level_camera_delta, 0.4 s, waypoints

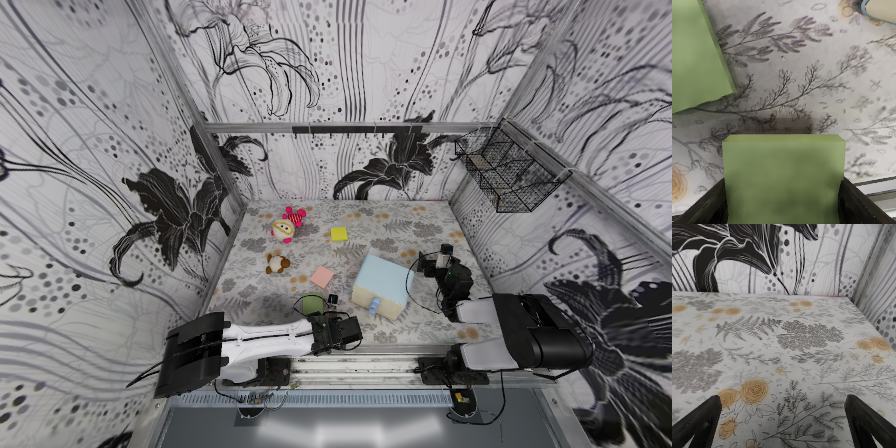R 379 697 419, 5 25 97, 100 -4 -4, 92. L -25 759 158, 6 95 29, 98 0 -19, 76. Camera 799, 0 77 64, 100 0 0

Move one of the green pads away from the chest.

R500500500 L463505499500493500487
